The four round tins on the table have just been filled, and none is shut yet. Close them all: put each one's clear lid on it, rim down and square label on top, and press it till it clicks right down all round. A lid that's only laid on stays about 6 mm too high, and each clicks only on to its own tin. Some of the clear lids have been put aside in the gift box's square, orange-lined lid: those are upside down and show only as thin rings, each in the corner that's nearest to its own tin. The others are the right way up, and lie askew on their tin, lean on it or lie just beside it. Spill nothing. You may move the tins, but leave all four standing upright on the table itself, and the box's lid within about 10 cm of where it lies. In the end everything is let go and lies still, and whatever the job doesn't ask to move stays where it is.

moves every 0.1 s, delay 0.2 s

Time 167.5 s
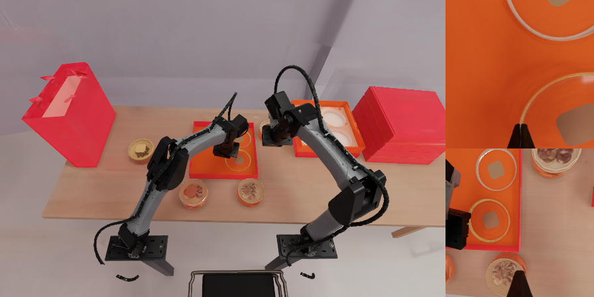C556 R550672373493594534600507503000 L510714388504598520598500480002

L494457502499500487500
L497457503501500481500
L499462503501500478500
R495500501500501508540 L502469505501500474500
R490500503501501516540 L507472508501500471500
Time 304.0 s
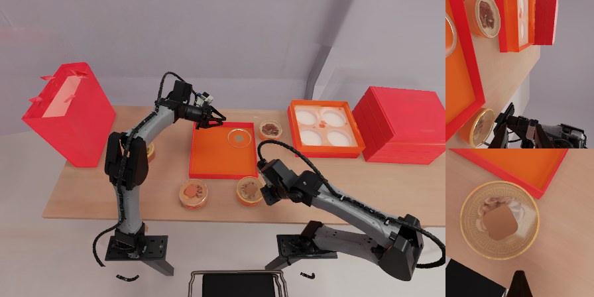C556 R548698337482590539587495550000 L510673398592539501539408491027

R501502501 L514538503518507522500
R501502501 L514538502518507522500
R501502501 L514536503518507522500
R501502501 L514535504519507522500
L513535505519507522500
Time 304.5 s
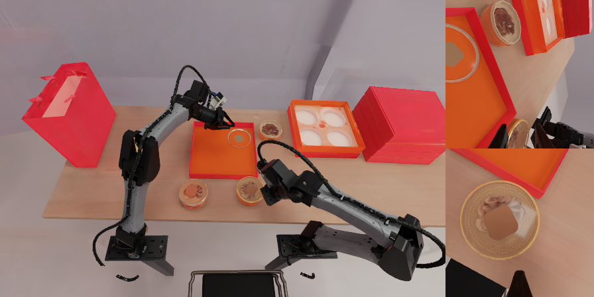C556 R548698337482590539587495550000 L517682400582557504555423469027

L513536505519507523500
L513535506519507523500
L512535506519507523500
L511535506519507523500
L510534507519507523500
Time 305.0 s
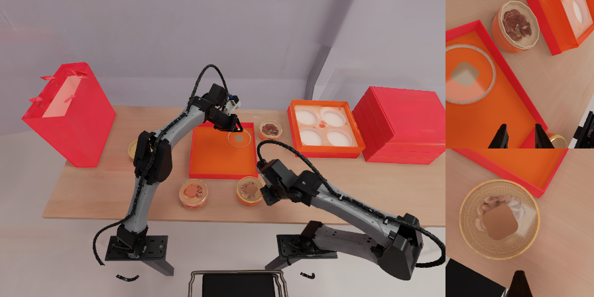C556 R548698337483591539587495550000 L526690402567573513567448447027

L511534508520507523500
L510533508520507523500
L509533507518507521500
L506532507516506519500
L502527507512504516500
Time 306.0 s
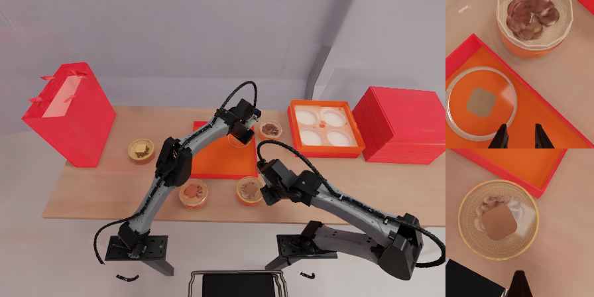C556 R548698337483590539587495549000 L535706407541585533568496427027

L499521499501501504500
L498523498500501504500
L498522497500500504500
L498519497500500504500
L498516497500500504500
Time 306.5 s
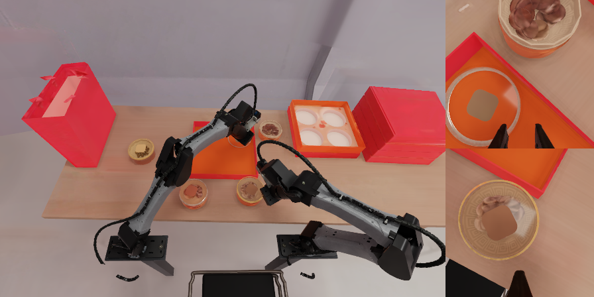C556 R548698337483590539587495549000 L535709407541584534568497426027

L499514498500500503500
L499514497500500503500
L498514497499500504500
L497514496499500504500
L498513496499500504500
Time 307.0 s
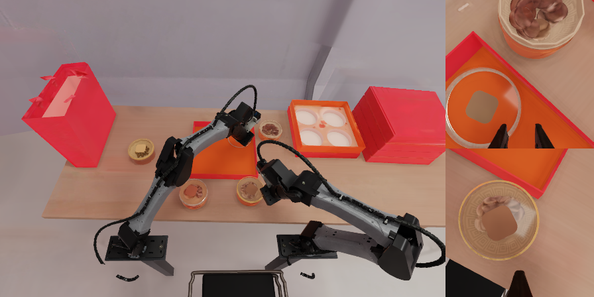C556 R548698337483590539587495549000 L535710408541584535568498426027

L497513496499500504500
L497513496499500504500
L498513496499500504500
L497513496499500504500
L497513496499500504500
L498513496499500504500
L498513496499500504500
L498513496499500504500
L497513496499500504500
L498513496499500504500
L497513496499500504500
L497513497499500503500
L497513497499500503500
L497513497498500503500
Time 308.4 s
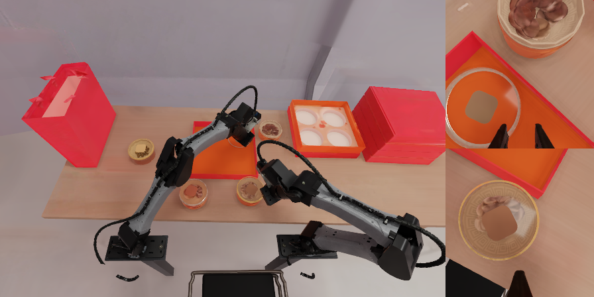C556 R548698337483590539587495549000 L536710407541584535568498426027

L497512497499500503500
L497511498499500503500
L497511498499500503500
L497511498499500503500
L499516500499501503500
L501521502499502503500
L503524504499502503500
L505520506
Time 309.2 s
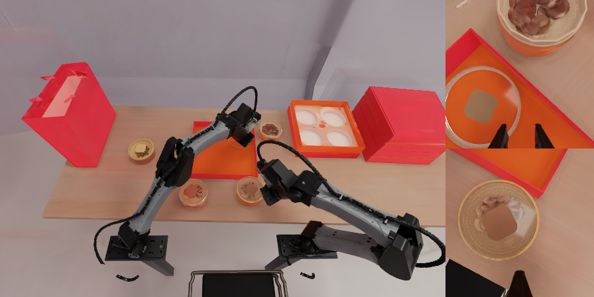C556 R548698337483590539587495549000 L535712407540585535568499426027

L505509506
L504504505
L504502505
L503502504
L503505504
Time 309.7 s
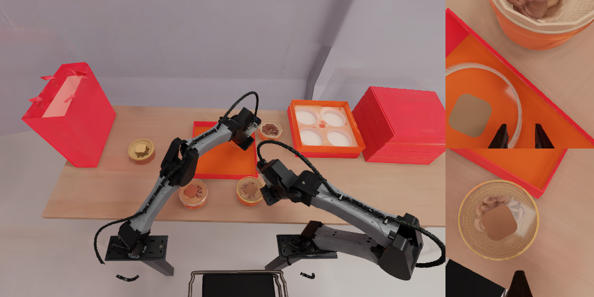C556 R548698337483590539587495549000 L536719408538587533567499426027

L502507503
L502509503
L501512502
L500512501
L499512499
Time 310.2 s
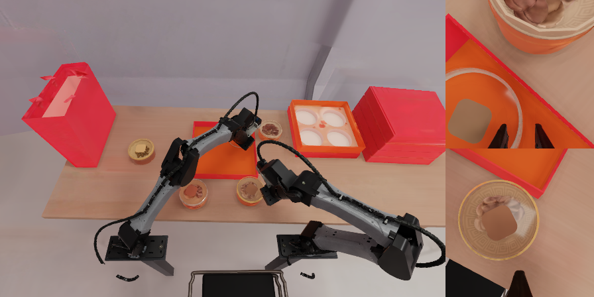C556 R548698337483590539587495549000 L537719409539585534567499425027

L498511499
L498510499
L498509499
L498509499
L498509499
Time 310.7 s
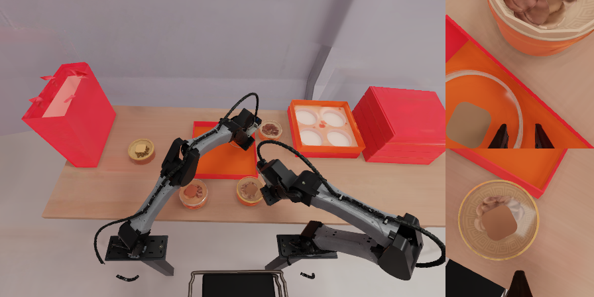C556 R548698337483590539587495549000 L537720409539585534567499425027

L498509499
L498509499
L498508498
L498506499
L499503499
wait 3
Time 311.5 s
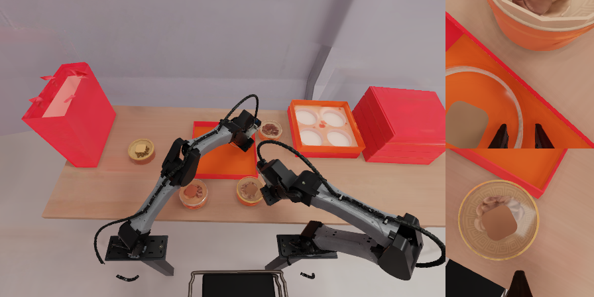C556 R548698337483590539587495549000 L537723409539586533566499425027

L499500500500501500494
L499500500500501500494
L500499500500501500488
L500498501500500499488
L500498501500500499490
L500498501500500499493
L499498501500500500494
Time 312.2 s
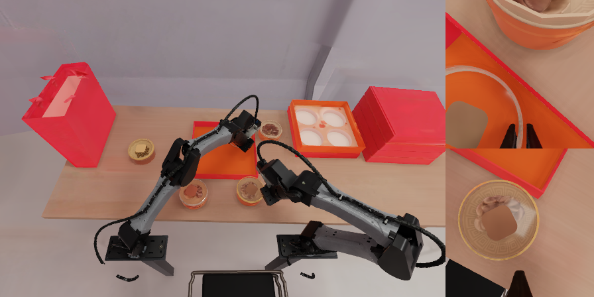C556 R548698337483590539587495549000 L537723409538586533566500425010

L499498501
L499498501
L499498501
L499498501
L499498501500500500504
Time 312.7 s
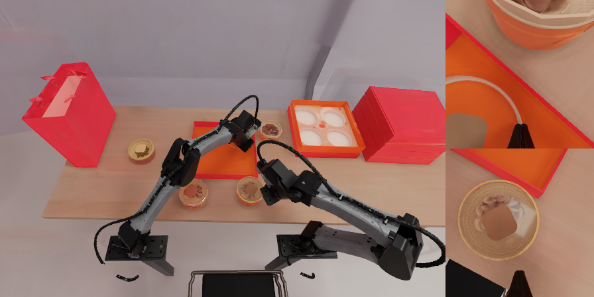C556 R548698337483590539587495549000 L537723409539586533566500425002

L499498501
L500498500
L500498500
L500498501
L499498501
L499498501
L500498501
L500498500
L500498500
L499498501
L499498501
L499498501
L500498500
L500498500
L500498500
L499498501
L499498501
L500498501
L500498500
L500498500
L500498500
L500498500
L500498500
L499498501
L498494500
L498490499
L495480495
L493469493
L489458490
L488447489500499499500
L488439489500498496500
L489437490499497494500
L488443490496495493500
L486450490492494491500
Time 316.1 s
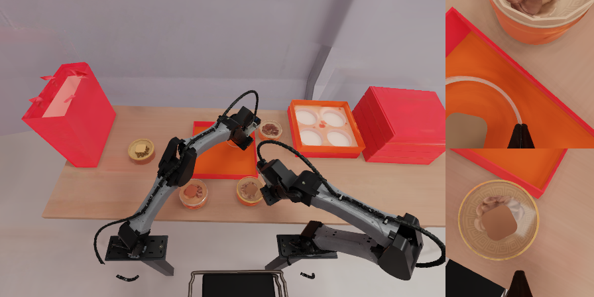C556 R548698337483590539587495549000 L534715406537587532566499425002

L485455491489491489500
L485453492487489486500
R496495504499503508540 L486451492485487483500
R491491508498505515540 L488450491484486481500
R486487511498507522540 L488453490482486480500
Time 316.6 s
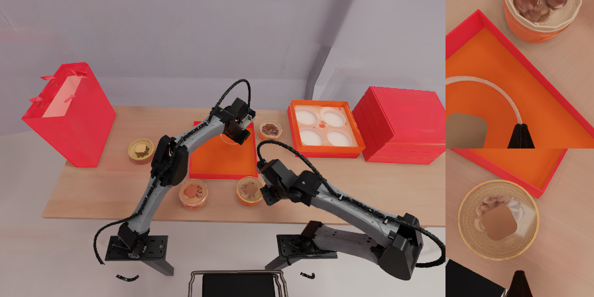C556 R548698337483590539587495549008 L529705404542587526571486431002

R482484512498508526540 L488457488481486480500
R479482511498507528540 L488459487480486480500
R477481512498507528526 L489458487480486480500
R477480512498507529511 L490456488481486480500
R476479513499507529500 L491454489481485479500
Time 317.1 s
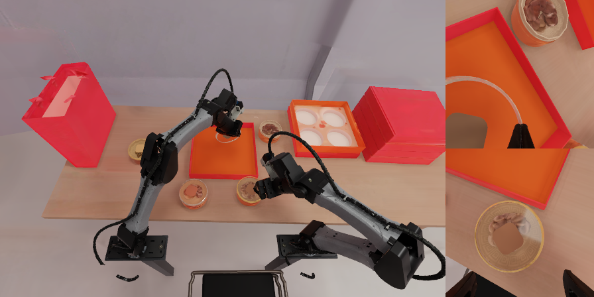C556 R546695341467586539591517539085 L524696402554582517577459451002

R477478513499508530500 L491453489482485479500
R476476514499507530500 L492452491482486478500
R477475515499508531500 L492452492483486478500
R477473516500508531500 L492452492483486478500
R477472515500508531500 L491453491483486478500
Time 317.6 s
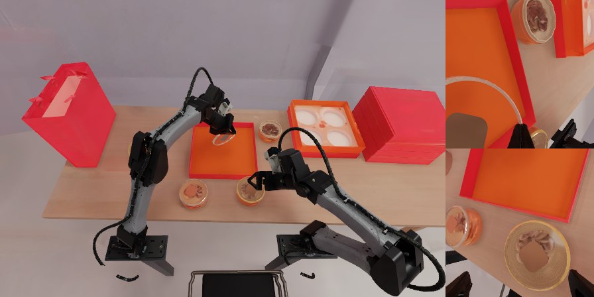C556 R540692345447575540585546526092 L519689399567574510574436479002

R478470516501508531500 L492451492484486478500
R478468517501508531500 L492450493484486478500
R480467518502508531500 L492450493484487478500
R480466518502508531500 L491451493484487478500
R481466519502509531500 L490452493484487478500
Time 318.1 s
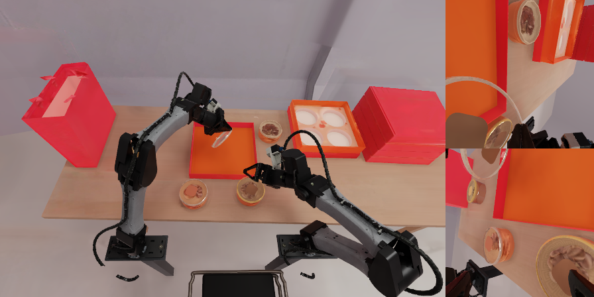C556 R533688350430556545567574512092 L514681396580560510559420511002

R481465519502509531500 L490452493484487478500
R481465519502509531500 L490451493484487478500
R482463518503509531500 L490450493485487478500
R482462518503509531500 L490450493485487478500
R483461518504510531500 L492455494487489480500
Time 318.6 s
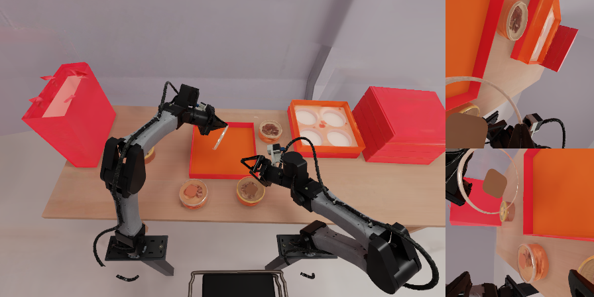C556 R528684354423537552544590501092 L510674394587547514539416537002

R484460519504510530500 L494460494489490482500
R481463517505509526500 L499471495494494486500
R480465516506508521500 L502480494498497490500
R483469512506506517500 L503483495501499493500
R485470511506504512500 L502481494502500494500
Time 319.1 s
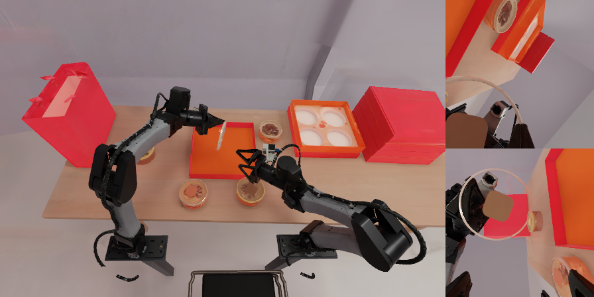C556 R520680359421518559518598494092 L508668393591535520519419556002

R487470511507503510500 L500480495503501495500
R486471509507502508500 L500481494503501496500
R486475508507502506500 L500482494503501496500
R487478506506501505500 L500482493503501496500
R488479507506501505500 L500482493504501496500
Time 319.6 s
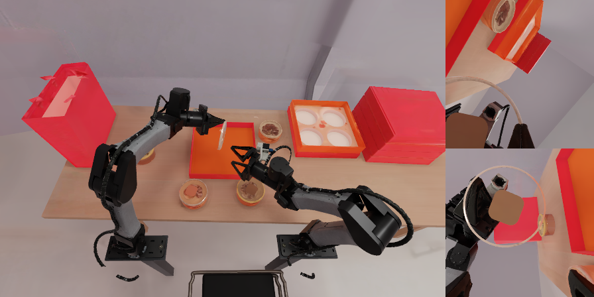C556 R514678362423511562509599494092 L508668393592533522516419557002

R488479506505501505500 L500483493503501496500
R489480506505501505500 L500483493503501497500
R491479504505500505500 L500482493503501497500
R494480504505500504500 L500482493504501497500
R495481503505500504500 L500482493504501497500
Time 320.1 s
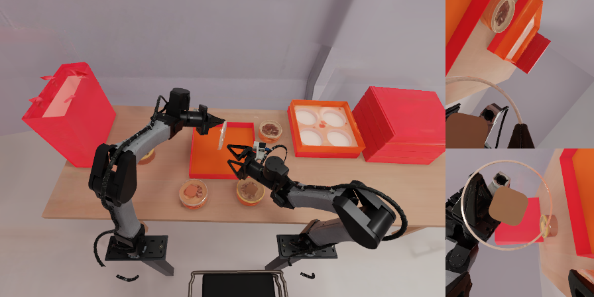C556 R511678363423510563509599494092 L508668393592533522515419557002

R495481503505500504500 L500482493504501497500
R495481503505500504500 L500482493504501497500
R495482503505500504500 L500482493503501497500
R495481503505500504500 L500483494503501497500
R496484502504500504500 L500487495502501497500
R496488501503500503500 L501492496
R496489501503500503500 L501494496
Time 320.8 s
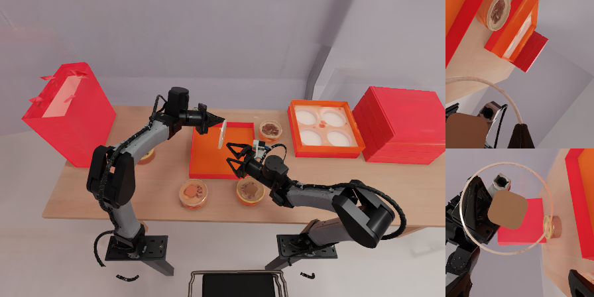C556 R511676364423508563507600496092 L508665393592531523514418555002

R497489501503500502500 L501494496
R497490501503500502500 L501494496
R497490501502500502500 L501494496
R497490501502500502500 L501495496
R497489501503499502500 L501495496
